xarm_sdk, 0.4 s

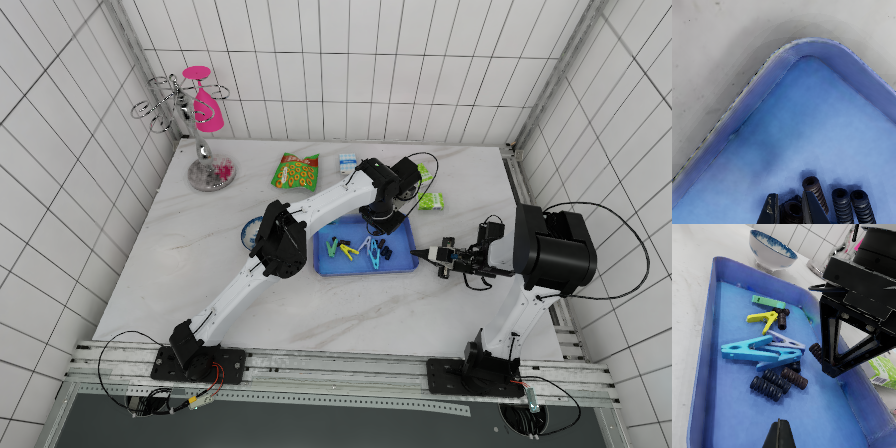R 285 -193 52, 26 95 -18, 88 -15 46, 0. L 362 -111 48, 15 -14 -98, -69 -72 -1, 14. Camera -176 -15 833, 57 3 -82, 5 -100 -1
right.set_servo_cartesian([284.7, -192.8, 51.8, 111.6, -60.5, 145.5])
right.set_gripper_position(0)
left.set_servo_cartesian([361.7, -111.5, 47.8, -179.6, -11.8, -43.8])
left.set_gripper_position(130)

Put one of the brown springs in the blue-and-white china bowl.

right.set_servo_cartesian([284.5, -194.6, 41.2, 117.5, -60.2, 139.4])
left.set_servo_cartesian([353.4, -40.1, 86.2, -180.4, -10.3, -37.5])
left.set_gripper_position(107)
